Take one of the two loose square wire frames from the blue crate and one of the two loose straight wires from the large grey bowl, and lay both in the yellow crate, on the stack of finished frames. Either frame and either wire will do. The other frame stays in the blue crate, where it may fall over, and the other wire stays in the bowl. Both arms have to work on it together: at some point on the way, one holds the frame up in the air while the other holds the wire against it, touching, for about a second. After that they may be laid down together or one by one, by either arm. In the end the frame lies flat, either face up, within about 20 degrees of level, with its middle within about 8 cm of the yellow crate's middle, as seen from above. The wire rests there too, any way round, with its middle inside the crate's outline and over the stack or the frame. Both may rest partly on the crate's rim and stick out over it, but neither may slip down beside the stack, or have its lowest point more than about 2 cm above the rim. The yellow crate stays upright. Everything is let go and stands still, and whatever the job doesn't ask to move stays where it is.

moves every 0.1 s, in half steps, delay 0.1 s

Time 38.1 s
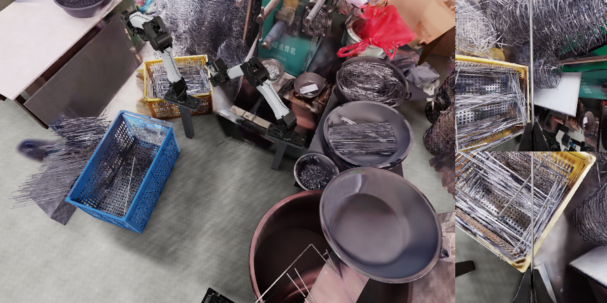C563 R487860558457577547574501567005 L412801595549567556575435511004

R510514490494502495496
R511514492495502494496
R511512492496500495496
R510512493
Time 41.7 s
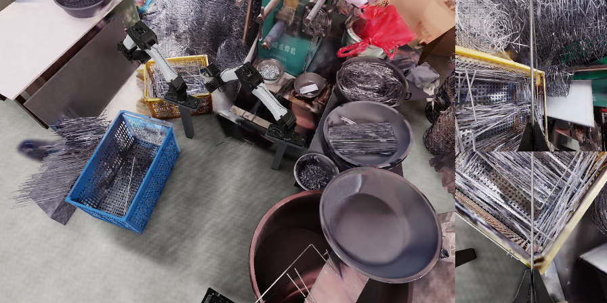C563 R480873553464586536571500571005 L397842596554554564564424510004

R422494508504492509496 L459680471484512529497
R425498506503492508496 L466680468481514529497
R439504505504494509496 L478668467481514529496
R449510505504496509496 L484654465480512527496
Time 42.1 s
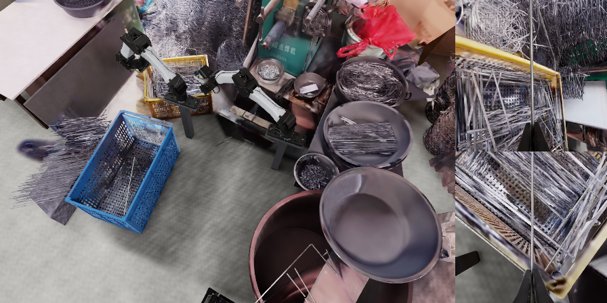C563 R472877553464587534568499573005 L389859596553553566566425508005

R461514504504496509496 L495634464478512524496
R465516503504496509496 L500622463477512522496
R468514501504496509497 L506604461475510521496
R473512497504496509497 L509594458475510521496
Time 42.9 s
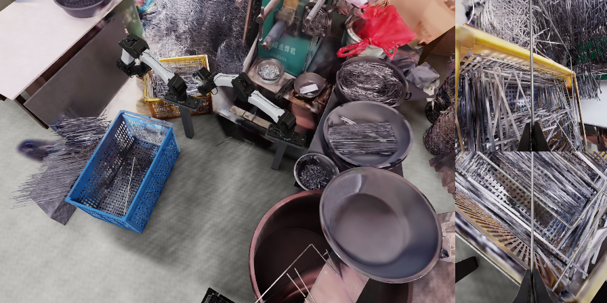C563 R469882554464587534568499573005 L386871597552554566568427506005

R478508494503496508496 L513578458474510519496
R478508494503496508496 L513578458474510519496
R478508494503496508496 L512572459476510518496
R478508494503496508496 L510560463478510517496
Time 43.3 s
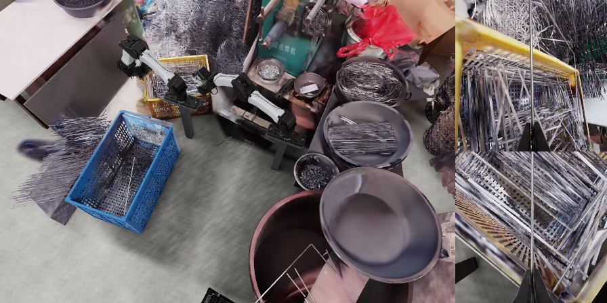C563 R469882554464587535568499573005 L387875595551556565569428507006

R481508494502498506496 L504540472481508514496
R484508492502498506496 L497524482487506512496
R485508494 L497514490489502508496
R485508494 L497508492494500505496
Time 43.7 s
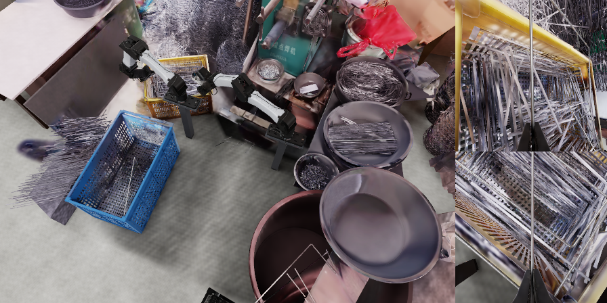C563 R468882554463586536568499574005 L388880592550563560573433509006

R488508491 L498502497
R490508490 L496498498
R491508492
R493508490 L497498500
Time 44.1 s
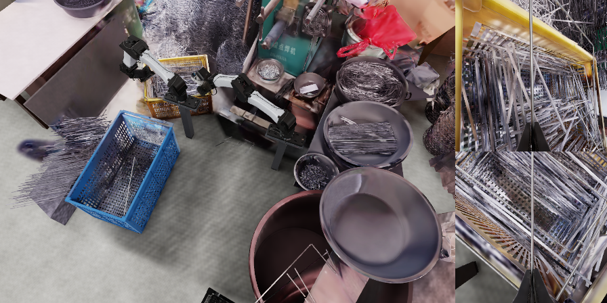C563 R467881554461585536568499574005 L388881592550564558574434509006

R496508491
R496508491
R496508491 L497498500
R496508491 L496496501
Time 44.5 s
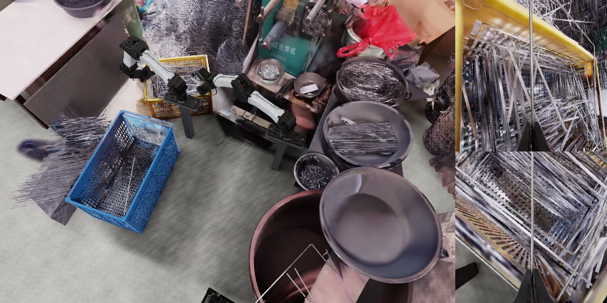C563 R467881555461584537567499574005 L388882591550565558574434510006

R497508490497498500516 L497496502500500500518
R497508490497498500516 L498494504500500500518
R497506492497498500513 L499492506503500498514
R498502491 L502486509506498495500
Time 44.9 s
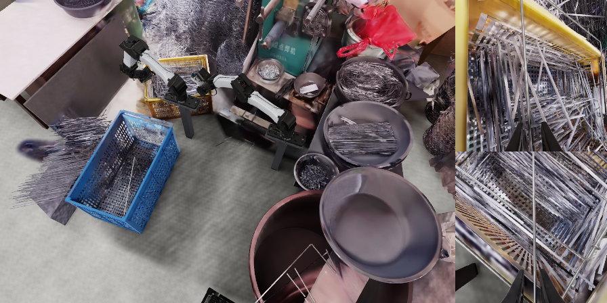C563 R466882555461584537567499574019 L388883590548568555576437512022

R500502490 L503484510508498494500
R500502490 L503484510507498492500
R503494488 L498474504506498495500
R505484486 L493466498505498496500
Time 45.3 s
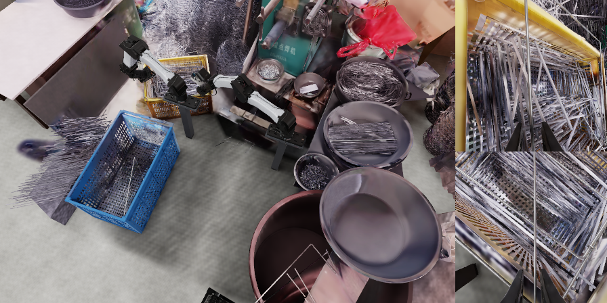C563 R466882555460584537567499574020 L388883590549567556576436511022

R512458479 L484438489502498503500
R520430473 L476408481502498509500
R526396471 L471370481500498520500
R523368481 L470352483495500531500
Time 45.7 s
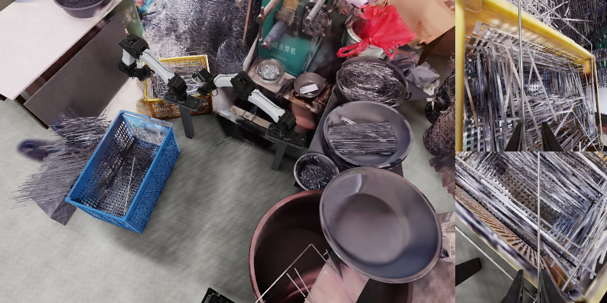C563 R469881550462586533567501575020 L387875589548567557577437510022

R516338501509502506500 L482346486491500539500
R505302526518504514500 L489352488489500543500
R495288544524506519500 L495372486487498540500
R493294545525506521500 L497392490483496535500
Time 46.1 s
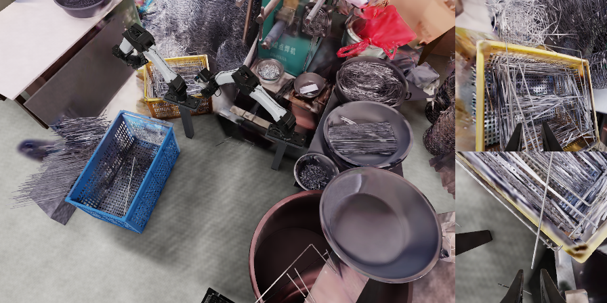C563 R475872540467591524565503576020 L383848589533574558588454509022

R495328544523508518500 L498428487483494525500
R500364540521508515500 L497456482485492516500
R498396541518508511500 L498484481486492508500
R498412541518506511500 L498500484488494501500
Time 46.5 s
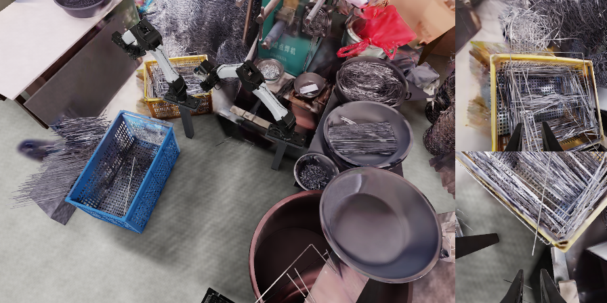C563 R475857539464589527565503576020 L383834589522580556594467510022

R495412546520506513500 L497502490491494502500
R491410549521506515500 L497500492494496502500
R490408550521506515500 L495500494495496504500
R490408550521506515500 L495498494497496502500
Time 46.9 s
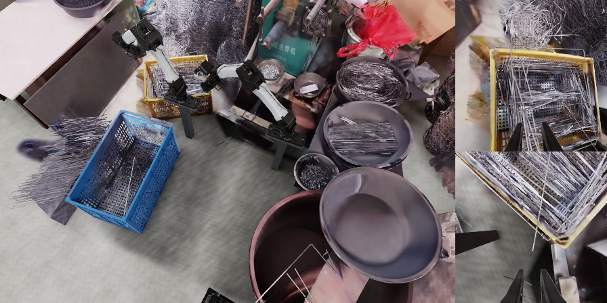C563 R476858539465590526565503576020 L384835587522582554594467511022

R487412547521506515500 L495498496
R487422540520504513500 L496496498
R492446533514504509500 L497496500
R498478521508504504500 L498496501
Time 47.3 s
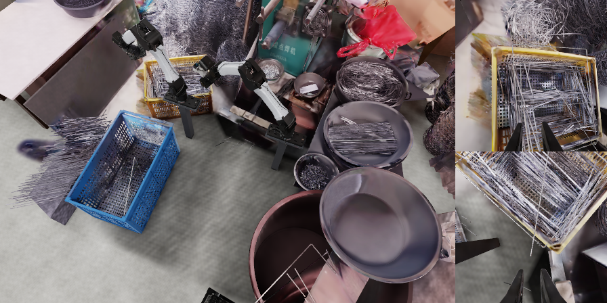C563 R474848542461586532565502576020 L383835587521582553594468513022

R500502507
R500510500
R499510498
R498510497
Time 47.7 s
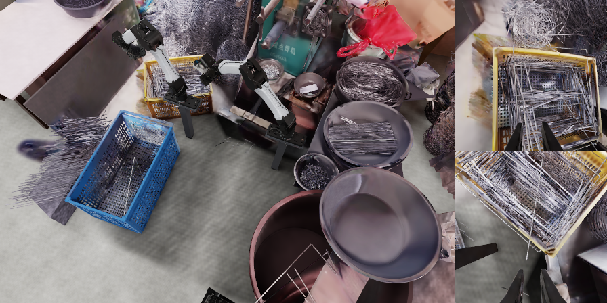C563 R474845544460585535567501575020 L383834587520582553594468514022

R498510497
R498510497
R499508498
R499508498
R499508498
R499510498
R502510499
R502512499
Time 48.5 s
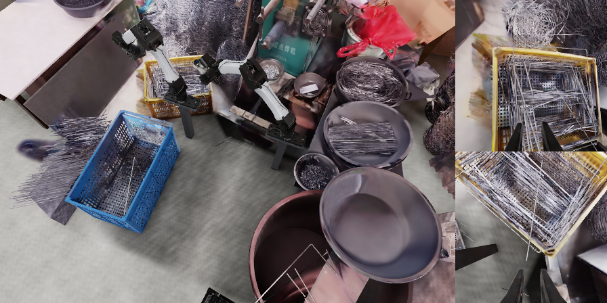C563 R474845545460585535567501575020 L383834587520582553594468514022

R503510498
R500506497
hold
hold
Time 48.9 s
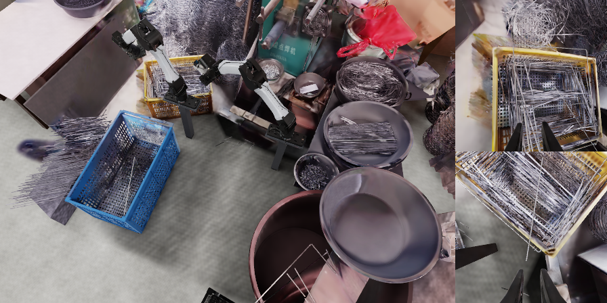C563 R474846545460585535567501575020 L383834587520582553594468514022

hold
hold
hold
hold
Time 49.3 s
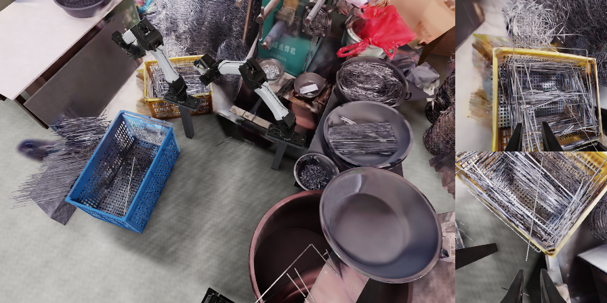C563 R474846545460585535567501575020 L383834587520582553594468513022

hold
hold
hold
hold
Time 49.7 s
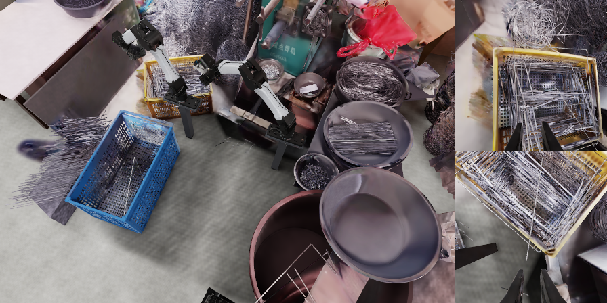C563 R474846545460585535567501575020 L383834587520582553594468513022

hold
hold
hold
hold
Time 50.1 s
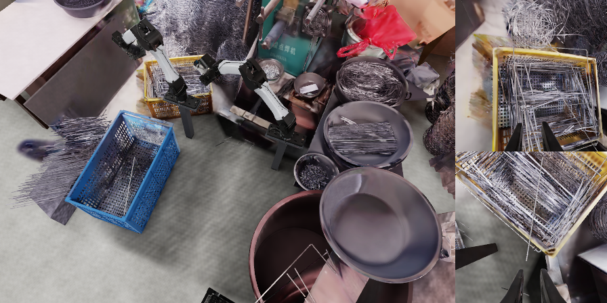C563 R474846545460585535567501575020 L383834587520582553594468513022

done
